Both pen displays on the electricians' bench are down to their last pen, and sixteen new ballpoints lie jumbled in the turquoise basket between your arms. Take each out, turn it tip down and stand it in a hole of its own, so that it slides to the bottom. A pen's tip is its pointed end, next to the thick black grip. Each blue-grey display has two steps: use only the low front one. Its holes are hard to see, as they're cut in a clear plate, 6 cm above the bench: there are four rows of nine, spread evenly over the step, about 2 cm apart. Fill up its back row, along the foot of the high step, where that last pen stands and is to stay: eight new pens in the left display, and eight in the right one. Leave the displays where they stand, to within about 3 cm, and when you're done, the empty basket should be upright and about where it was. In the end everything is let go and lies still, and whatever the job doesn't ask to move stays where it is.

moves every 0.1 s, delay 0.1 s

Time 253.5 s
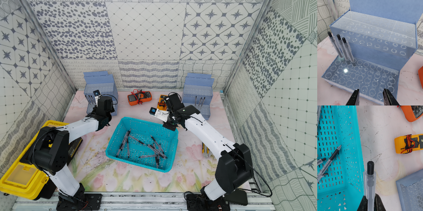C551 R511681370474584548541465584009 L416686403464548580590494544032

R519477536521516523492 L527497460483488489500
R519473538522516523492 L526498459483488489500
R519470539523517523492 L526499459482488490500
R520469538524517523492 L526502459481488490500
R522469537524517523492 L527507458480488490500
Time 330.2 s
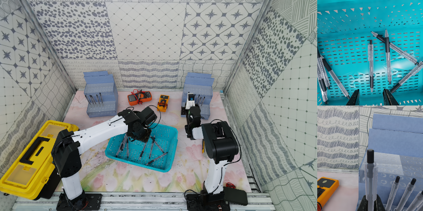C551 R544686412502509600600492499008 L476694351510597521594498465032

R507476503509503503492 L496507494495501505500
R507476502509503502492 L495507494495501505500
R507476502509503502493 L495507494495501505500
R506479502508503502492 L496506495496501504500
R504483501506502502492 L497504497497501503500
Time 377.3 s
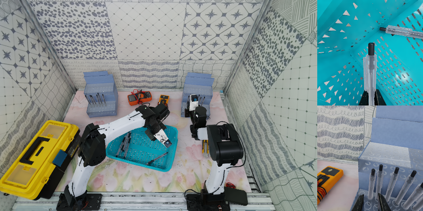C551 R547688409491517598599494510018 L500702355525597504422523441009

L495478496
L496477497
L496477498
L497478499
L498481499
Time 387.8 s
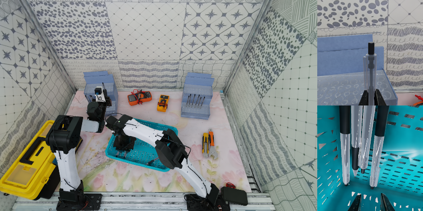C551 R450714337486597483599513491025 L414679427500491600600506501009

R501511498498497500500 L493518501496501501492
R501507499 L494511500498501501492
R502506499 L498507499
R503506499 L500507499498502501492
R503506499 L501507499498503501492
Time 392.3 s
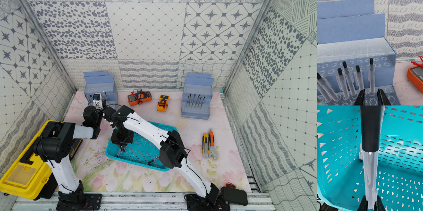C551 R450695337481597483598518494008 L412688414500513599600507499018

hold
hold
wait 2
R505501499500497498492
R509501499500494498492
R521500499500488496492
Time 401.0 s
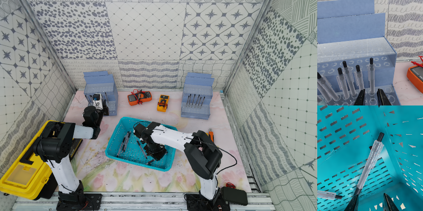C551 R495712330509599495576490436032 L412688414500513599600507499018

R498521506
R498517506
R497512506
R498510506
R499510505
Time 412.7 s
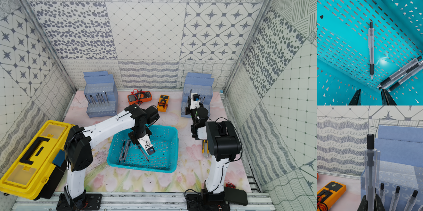C551 R545683412486501599599495514008 L475698344498600498416497445022

R480499503 L502534495
R481499504502500499492 L502538497503497499500
R485498511 L504537501504497498500
R490497518503501499492 L505534505505496497500
R497497524504501499493 L505523507504497497500
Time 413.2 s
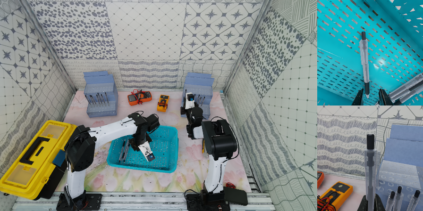C551 R538683415484499599599494516008 L474711341496600496416495446022

R501499526503500499493 L504516506503497498500
R502506520 L503515505503497498500
R501510515 L500519503502497499500
R504512507 L498517502501497500500
R507511503 L499513502
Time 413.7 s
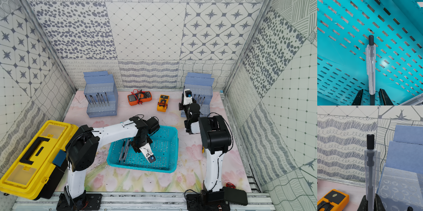C551 R538686423485499599599493515008 L475716342498600498416498445022

R508503500 L499508503501497500500
R508497499504499500493 L498506502
R505494499504499500493 L497505501
R502495498504498500492 L497505501
R500497498503498500493 L497511500
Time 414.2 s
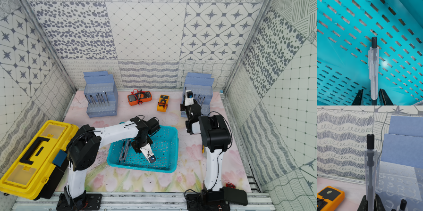C551 R540688423486499599599493514008 L476717342499600499417498444022

R500498498 L497516501
L498516501
R501500499 L500513502
R501504499 L501506503
R500508499 L501503503
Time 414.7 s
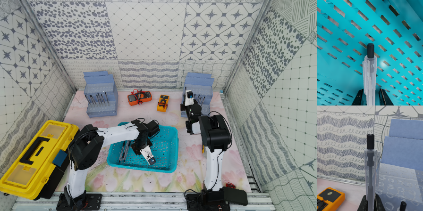C551 R541687423484496599599492515008 L475722342498600498417497444022

R499514499 L501503503502500499478
R499517499 L501503503502500499478
R499518499 L499501501501500500492
R499518498 L498500501500500500492
R499511498501500500514 L498487501500500500492
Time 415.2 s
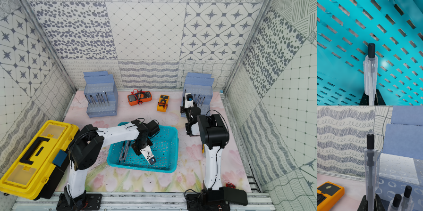C551 R541695423484497599598492516008 L476722342499600499417498444008

R499506499501500500510 L498475501
R499500499501500500508 L499461500
L500448502
L499445501
R499501497 L496441499
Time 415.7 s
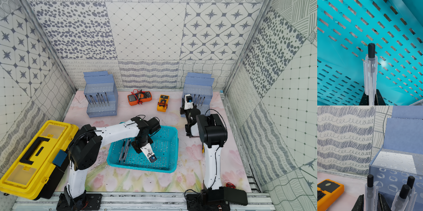C551 R541696423484496599598492516018 L477714343498600499417498444008

R500502495 L495440497
R500502494 L494450496
R501498485498500500500 L494462495
R503493478496500500500 L492473493
R503489480 L494479495
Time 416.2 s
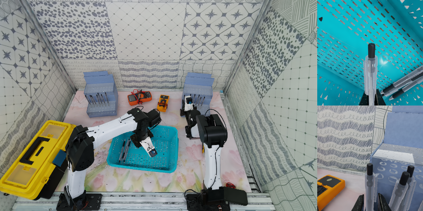C551 R541700418484501599598493516018 L476701343497600498418497443008

R503474485498500500500 L497481497
R503471488496500499500 L499481499502500498492
R503477487493500499500 L500481500503500497492
R502483489492500499500 L500482500503500497492
R502492491492500499500 L500484500503500497492
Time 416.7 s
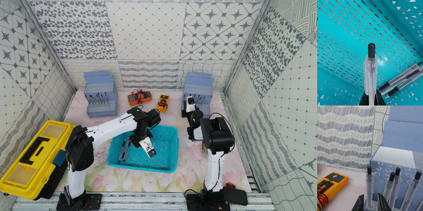C551 R542691413484503599598492516018 L475699343497600498418496443008

R502498491491500499500 L501489500
R502499491492500499500 L501495499
R501495492493500499500
R501491492494500499500 L500502499
R501491493494500499500 L500502500
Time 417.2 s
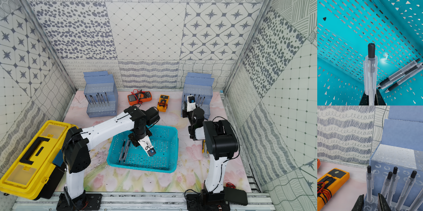C551 R542690411484512598598493517018 L475696343499600500418499443008

R501493494495500499500 L500502500
R501496495497500499500 L500502500
R501497496 L500502500
R501496496 L500502500
R501495497 L500502500
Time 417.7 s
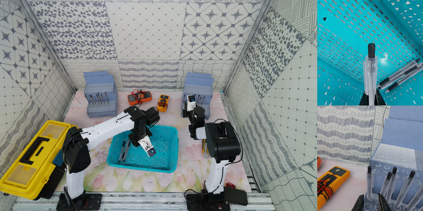C551 R542690410484515598598492517018 L475696343499600500418499443008

R501494497
R501494499
R500497499
hold
hold
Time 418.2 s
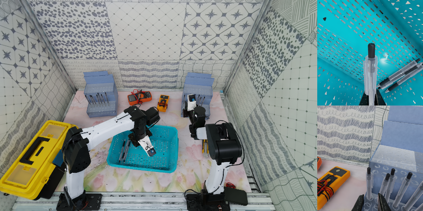C551 R542688410484515598598492517018 L475696343499600500418499443008

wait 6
R499499500500498499500 L500497501500498498492
R499498499500496497500 L499493501501496496492
R496496497500491493500 L498482503503491491492
R494493496500487489500 L497469506505486486492
R488491493500483486515 L496458510507482481492
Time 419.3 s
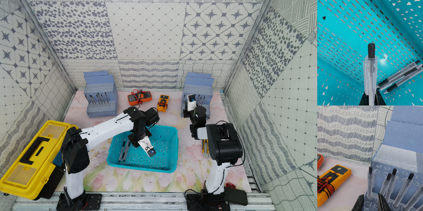C551 R542688409480516596597488523018 L475694343502600502421503439008

R483491491500480484515 L494455515507480478492
R477492488500479484508 L492462518506480478492
R474492486500478483500 L492469520505481478492
R470493484500478483500 L491479522506481478492
R468494482500478483500 L490484525507481477492
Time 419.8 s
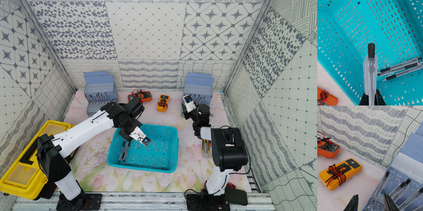C551 R536685403461523589585470544032 L468681349523596514442525422008

R464497479500478483500 L489487529508481476492
R461500477499478483500 L491486534509482475492
R459501475499478483500 L492485537510482474492
R461501475499478483500 L492485537511483474492
R462501475500478483500 L492484537512483474492
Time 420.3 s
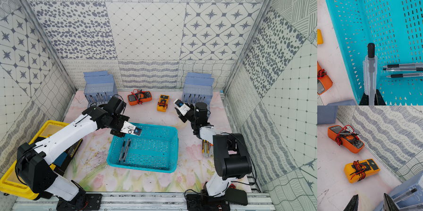C551 R523684395446533577563455563032 L459682358538588528471540413008

R463501475500478483500 L491481538513483474492
R463502474499479483500 L491479539513483474492
R463503473499479483500 L490478540514483474492
R464503472499479483500 L489477540514483474492
R465503472498479483500 L488476540515483475492
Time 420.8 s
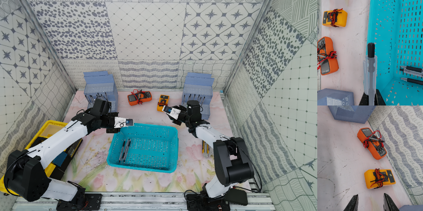C551 R509683386435544562534444575032 L451684369548575545505549413008

R466503471498479483500 L487474540516482475492
R466503471498479483500 L486473540516482475492
R467505470498480483500 L485472540517482475492
R469506471498481482500 L484470542517482475492
R470508472497481481500 L483470542517482475492
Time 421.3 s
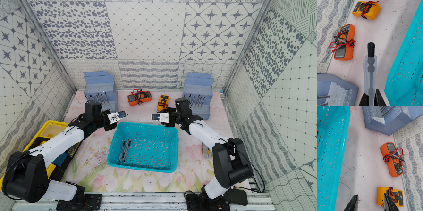C551 R495682376431557544501439580032 L443684380549558565539552424008

R471510472497482480500 L481471542517482476492
R471515472496482480500 L480476541516482476492
R473520471495482479500 L479478539515482477492
R474520471495482479500 L477477539516481478492
R474518472495482479500 L474475539516479478492
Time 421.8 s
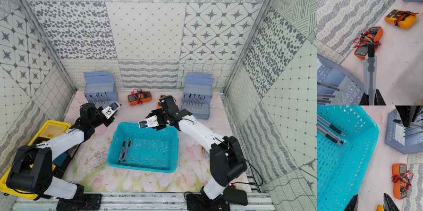C551 R481680366434570529469441575032 L435682392544540580567545441008

R475517471496482478500 L472475539517478478492
R475517471496482478500 L471475538517478478492
R477518470496482478500 L471476535516478479492
R479518470495482477500 L471476533516478479492
R482519471495482477500 L472474530517477479492
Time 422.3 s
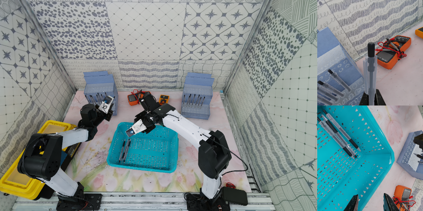C551 R466680358445582515441449563032 L427683404529524593588531464008

R485519472496482477500 L473473528517477479492
R490524473496482476500 L475471525518477479492
R493528475496482476500 L478468523518477479492
R497533479495483476500 L484469521517482483492
R502535482495484478500 L488473518515487488492
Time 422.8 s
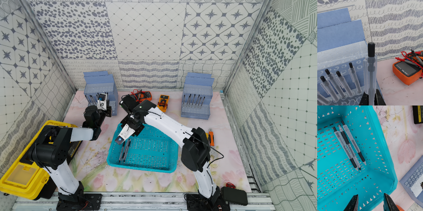C551 R456683351460591505420462546032 L420683411508513599599513490008

R506533484495486480500 L489477515513491492492
R509527486496490484500 L491479512511494495492
R509523487496492486500 L494481511510496496492
R508521489496492487500 L495482511509497497492
R505521490496492487500 L495485512509498498492
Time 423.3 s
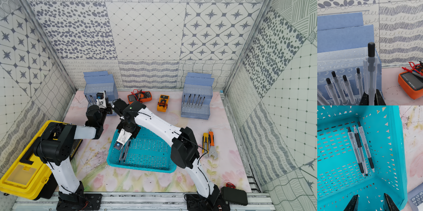C551 R455688349472596500410473536032 L418682414502509600600507497008

R505523490496492487500 L496487511508498499492
R507524489496492487500 L496487511508498499492
R508522489496493487500 L496486510508498499492
R508520490496494488500 L496484510508498499492
R508518490496496490500 L496483509508498499492
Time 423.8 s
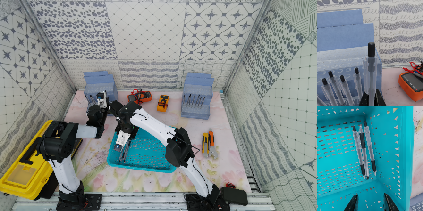C551 R454692349478598499406479528032 L418684415502509600600507497008

R509516490496497491500 L496483508508498499492
R508515490496498492500 L496483507508498499492
R508515491495498492500 L496484507508498499492
R508515490495498492500 L496483507508499499492
R507513492496499493500 L496485505507499499492
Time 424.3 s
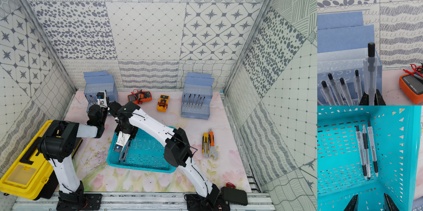C551 R455694348482598497405483527032 L418683417502506600600506498008

R505508494497499495500 L496489503505499499492
R503502497 L497494502
L498498501
hold
L500502500
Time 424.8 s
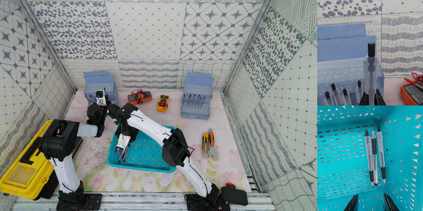C551 R457696346487599494404489526032 L418679418501501600600506499008

L500502500
L500502500
L500502500
L500502500
L500502500
L500502500
hold
L500502500
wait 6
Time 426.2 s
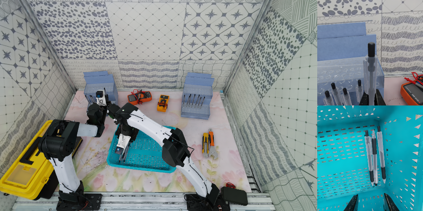C551 R457696346486599494404488526032 L418680418501501600600506499008

hold
R497503501501500501484 L502500502
R496505501501500501484 L504500504
R494520501500499499491 L505499510
R495535500498497497500 L506499515
R496544499497496495500 L506499516499500501492
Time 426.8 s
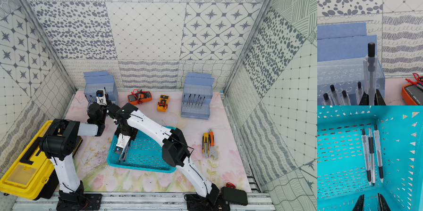C551 R455698347486599495404487525017 L418679420500501600600505500008

R497546498497496494500 L504501518
R498542498497496495500 L502502520
R498532498498497497500 L501508517
R500526498 L502514512
R500517497 L499517505
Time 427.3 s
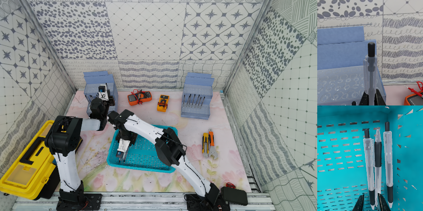C551 R454714347492599490403494522017 L419680428500501600600506500008

R500511497 L496515502
R500505498 L495505500
R500504497 L495498499
R501503496 L499495498503502500492
R502503496 L502495498502502500492
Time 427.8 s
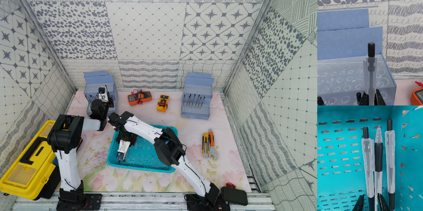C551 R454716348491599490403494522017 L415685428498504600600506502008

R502508496 L504496498502502500492
R501512497 L505496498502503500492
R500511499 L505497498502503500492
R498507500 L505497498502502500492
R500504500 L504502498
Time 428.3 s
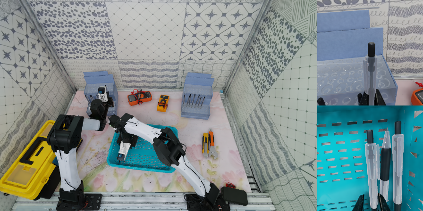C551 R455720347492599490403495522017 L416685429498504600600506501008

R501501500 L503509498
R504499500 L503520498
R509499499 L502530498
R515498498 L503534498
R520498497 L502532498
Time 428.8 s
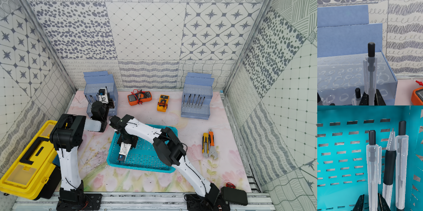C551 R455721346491599491402493521017 L416691428499503600600506501008

R521497496 L502521498501501501514
R519497497 L501512498501501501510
R515495499 L502505498501501500507
R512493500 L501502498
R510490500 L501504496
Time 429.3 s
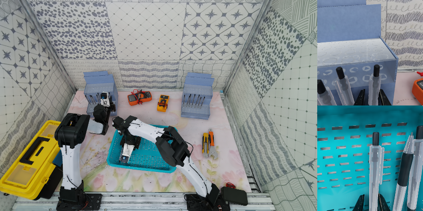C551 R459721345491599491402493520017 L416695428499502600600506501017

R510487500 L501506493
R510481500499501498515 L501503482497500501500
R510474500499501498515 L502498473495500501500
R506476501500501499509 L501481468490500500500
R502479503 L501459469487500500500
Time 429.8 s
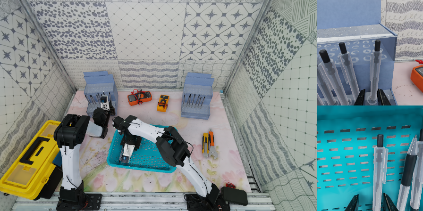C551 R460719344493599489402495520031 L415700421500510599600507500017

R502483503 L502460480490500499500
R498489503 L503477486490500500500
R494494503 L503507489486500500500
R494495504 L503521491485499501500
R497499503 L503511492491499500500
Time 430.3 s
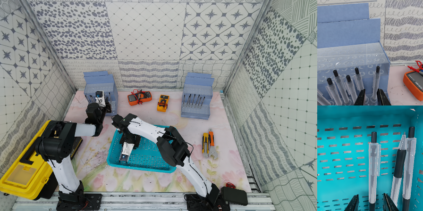C551 R458716346491599491402493520031 L415688416500518598600506499017

R501502501 L503500494496499500500
R501502500 L502495496
R501507500 L501494496
R500514501 L501493496
R500515501 L501493497
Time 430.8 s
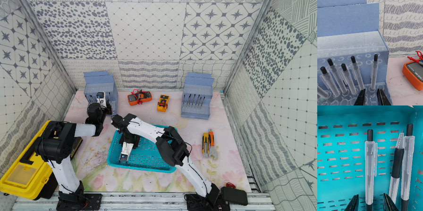C551 R458718346491599490402493520031 L416689416500522598600506499017

R500514500 L500497498
R500508501 L500502498
R500504501 L500504499
R500504501 L500503499
R500505501
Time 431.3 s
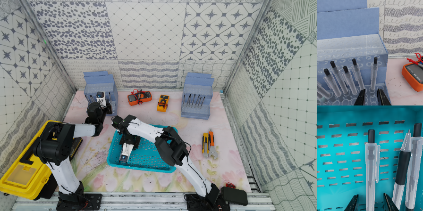C551 R458721346492599490402494520031 L416688415499522598600506499017

R500504501500502500468
R500504501500502500468
R499504501500501500487
R499503500500501500493
R499503501500501500492
